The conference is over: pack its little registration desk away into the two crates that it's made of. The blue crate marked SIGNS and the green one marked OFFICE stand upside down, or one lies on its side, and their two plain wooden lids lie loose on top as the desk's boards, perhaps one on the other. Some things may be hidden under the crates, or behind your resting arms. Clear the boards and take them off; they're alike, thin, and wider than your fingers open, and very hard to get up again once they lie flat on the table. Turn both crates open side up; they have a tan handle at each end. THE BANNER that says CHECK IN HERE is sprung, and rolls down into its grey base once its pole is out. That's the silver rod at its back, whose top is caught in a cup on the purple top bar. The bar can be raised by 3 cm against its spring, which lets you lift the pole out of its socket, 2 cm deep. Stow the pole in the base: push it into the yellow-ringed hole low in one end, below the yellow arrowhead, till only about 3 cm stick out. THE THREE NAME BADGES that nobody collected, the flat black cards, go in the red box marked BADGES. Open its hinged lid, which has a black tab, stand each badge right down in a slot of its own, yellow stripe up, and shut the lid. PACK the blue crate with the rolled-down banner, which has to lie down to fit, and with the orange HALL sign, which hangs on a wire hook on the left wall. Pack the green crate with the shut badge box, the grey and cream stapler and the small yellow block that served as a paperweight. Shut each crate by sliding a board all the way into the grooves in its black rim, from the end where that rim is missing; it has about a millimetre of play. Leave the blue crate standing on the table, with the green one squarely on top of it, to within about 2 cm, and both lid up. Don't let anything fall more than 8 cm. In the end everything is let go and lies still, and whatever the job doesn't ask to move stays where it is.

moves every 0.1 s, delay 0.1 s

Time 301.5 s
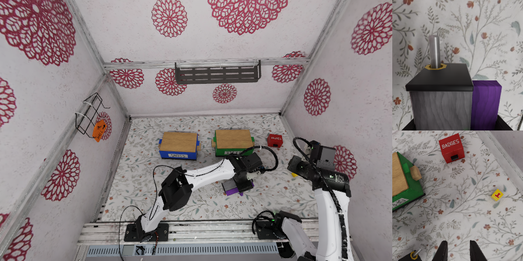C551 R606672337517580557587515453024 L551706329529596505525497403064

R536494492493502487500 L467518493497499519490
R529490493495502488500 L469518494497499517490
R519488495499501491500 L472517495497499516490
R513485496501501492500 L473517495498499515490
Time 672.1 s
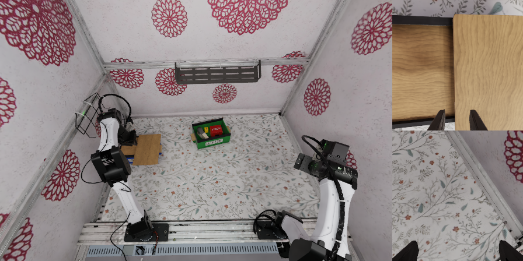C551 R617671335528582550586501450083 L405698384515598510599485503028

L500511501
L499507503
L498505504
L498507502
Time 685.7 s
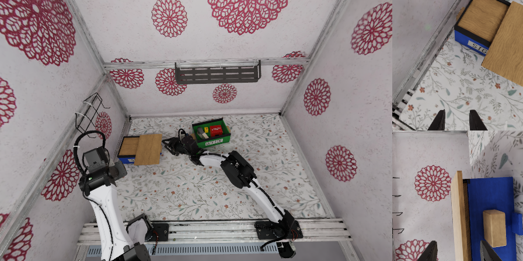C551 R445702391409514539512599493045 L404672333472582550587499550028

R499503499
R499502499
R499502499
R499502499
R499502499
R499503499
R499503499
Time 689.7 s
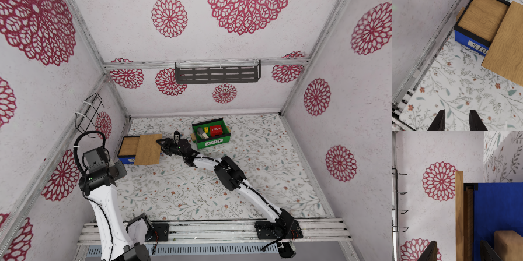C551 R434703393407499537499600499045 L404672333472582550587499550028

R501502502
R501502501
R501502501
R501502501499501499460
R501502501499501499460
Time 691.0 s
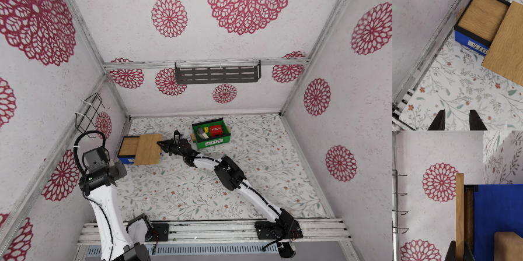C551 R435703394407500538500600499006 L404672333472582550587499550028

R518455503500505500495
R523448506501506502495
R529442509503508503495
R535438510503509504495
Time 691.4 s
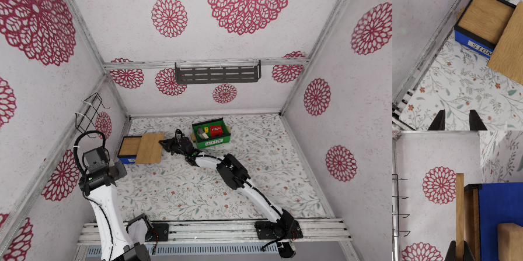C551 R440700394409506542505600494006 L404672333472582550587499550028

R539432511505510505495
R542430511506511507495
R540435509506510507495
R542442509507511507495
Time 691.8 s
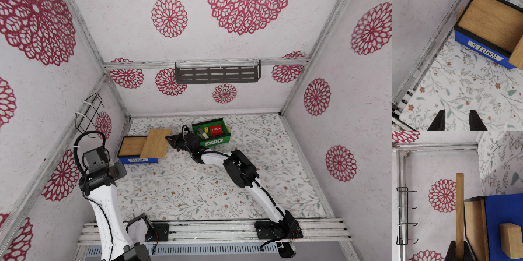C551 R452692397414508551505600493006 L404672333472582550587499550028

R544447509507512507495
R544451508506511506495
R546452509507512507495
R548452509508512507495
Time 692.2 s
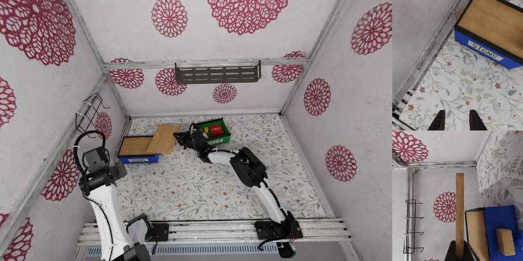C551 R464689400421510560506599492006 L404672333472582550587499550028

R549453509508513507495
R550455509508513507495
R550455509508513507495
R549456507508512507495
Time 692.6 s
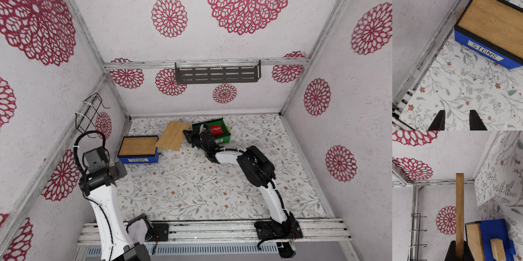C551 R478688404429510570506599492006 L404672333472582550587499550028

R548456507509512507495 L512502510500504500500
R547457507509512507495 L524503519501509500500
R547459506509512506495 L534505526502513500500
R535460504508509506495 L524504520501509499500
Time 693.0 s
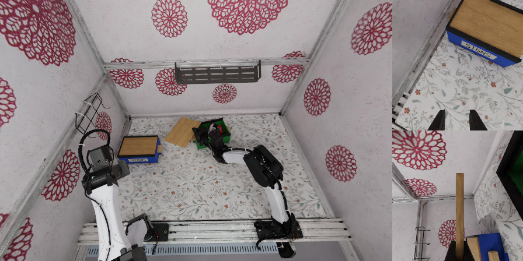C551 R492687407438509578504600492006 L410673337477582553591499541028

R535461503508509506495 L522504520501508499500
R537461503508510506495 L525504524502508499500
R544463503508511505495 L533504528503512500500
R537463503508509505495 L524504522502508500500
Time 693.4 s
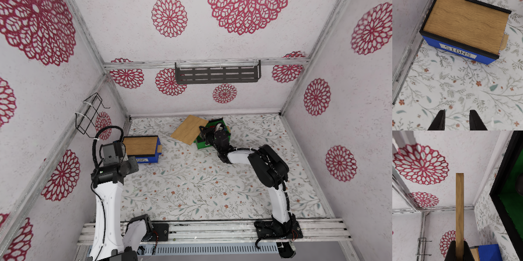C551 R502686409446509584504600492006 L420674344485581556596498529028

R538463504508509505495 L522503522502508500500
R538464503508509505495 L525503525503509500500
R543467503508510505495 L533504529503512500500
R535466502508509505495 L526503523503509499500
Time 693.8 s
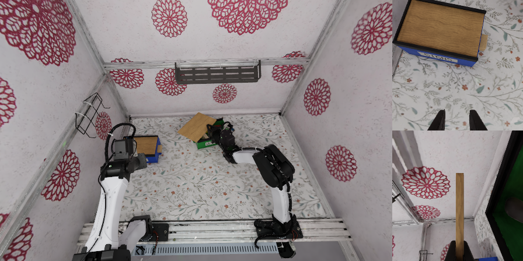C551 R514686412454509589503600492006 L428676351492581559599497517028

R536466502508509505495 L525502523503508499500
R537466502508509504495 L528502525503510499500
R543467502508510504495 L535504529503513499500
R535467501508509504495 L528502524503510499500
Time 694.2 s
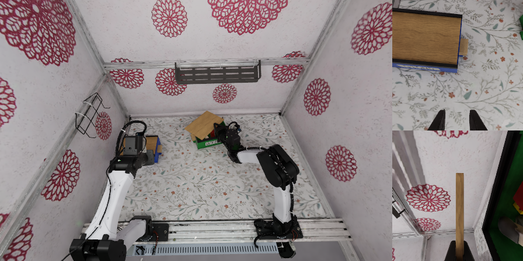C551 R524686414463508592503600492006 L437678357499580560600497506028

R537468502508509504495 L528498525504511499500
R538469501508509504495 L532496527505512499500
R542470502508510504495 L539497532505516499500
R534469500508509504495 L531494526505512499500
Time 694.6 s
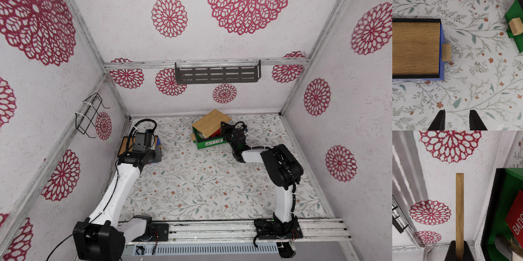C551 R535686416472508596502600492006 L445681363505580559600497495028

R536469501509509503495 L531491527506513499500
R537469500509509503495 L534490529506514499500
R542470501508510503495 L541492533506517499500
R534469500508509503495 L533494526505513499500
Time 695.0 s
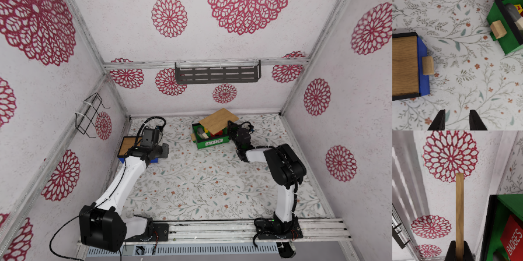C551 R546686419481508598501600492006 L454682371513579560599497483028

R536469500508509503495 L534494525505514499500
R536470500508509502495 L536492527505514498500
R541471501508510502495 L543492533506517498500
R534471500508509502495 L534494526505514498500
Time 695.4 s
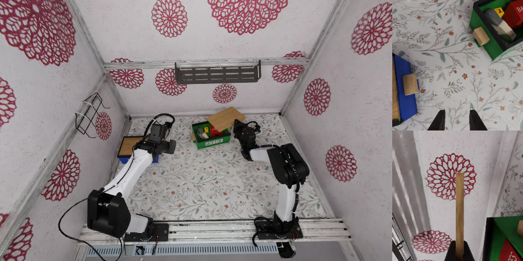C551 R557686421491508599501600492006 L463683378521578560596497471028

R536472500508509502495 L535495524505514499500
R536473500508509502495 L537494525505515499500
R541474501508510502495 L544494531505518498500
R532475500508508501495 L535496524504514498500
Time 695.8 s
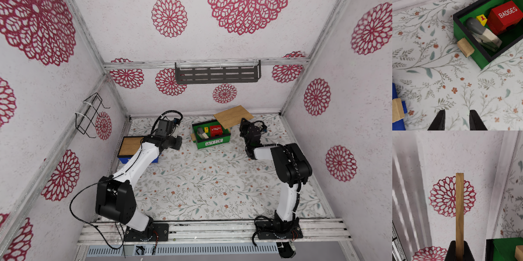C551 R568685423500507600500600493006 L473684385529576558591497459028

R531478501507508501495 L535497523504514498500
R529482501507508501495 L538496523504516498500
R532485503507508501495 L545496529505518498500
R525486503507506501495 L537497522504515498500
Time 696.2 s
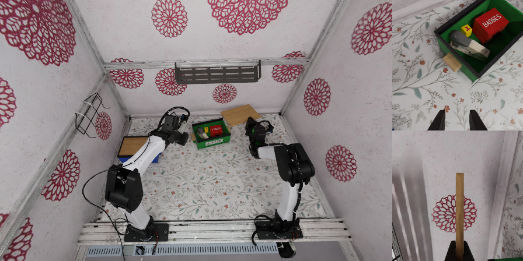C551 R577685424509505599499600495006 L482684393536575556585497448028

R523493503506506501495 L536500519503515499500
R518497503506505500495 L538499521503516499500
R517500504506505500495 L545499526504518499500
R513495503507503500495 L536503517502515499500
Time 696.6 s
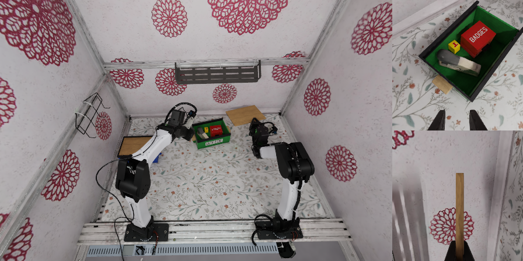C551 R584690425514506599499600494006 L491684401544572554578499437028

R511498502507503500495 L535506513500515500500
R508499501508502500495 L535505514500516500500
R505503501508502500495 L538503518501516499500
R505503500507501500495 L535507512500515500500
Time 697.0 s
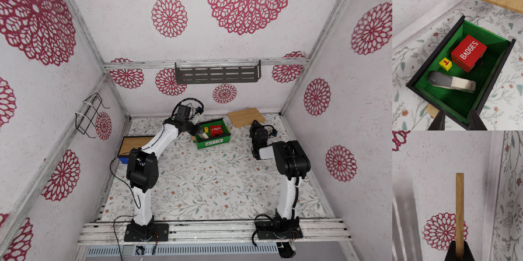C551 R586696425516506598499600494006 L500684408551570550570501428028

R504502500507501500495 L524509502498511500500
R504498499507501500495 L515508496497508500500
R503497499507501500495 L510505495498506500500
R503496499506501500495 L509503496498505500500
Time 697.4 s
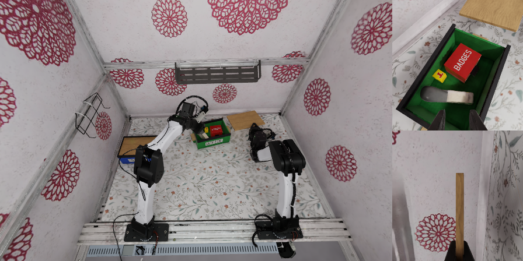C551 R586702426517506598499600495006 L504686409554571546565501424028

R503494499506501500495 L509502497499504500500
R503493499506500500495 L509503498498503499500
R503494499506500500495 L508505498498503499500
R503495499506500500495 L508505498498503499500
